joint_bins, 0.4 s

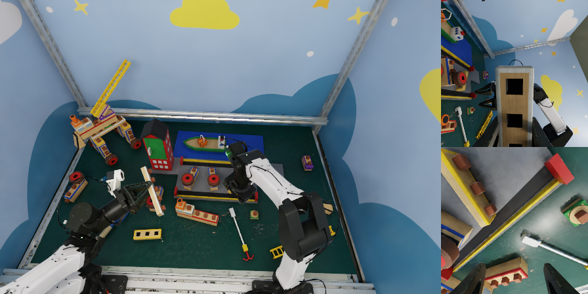R joints 26 101 78 -61 -5 70, 304 -146 94, 5 12 -99, -71 -70 -12, 62. L joints -18 48 9 49 32 -87, 245 135 242, 64 -75 15, -22 1 98, 31. Camera -115 -76 901, 62 -1 -78, 3 -100 3

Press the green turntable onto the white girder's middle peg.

125 110 106 134 134 93 171 109 173 147 158 144 123 0
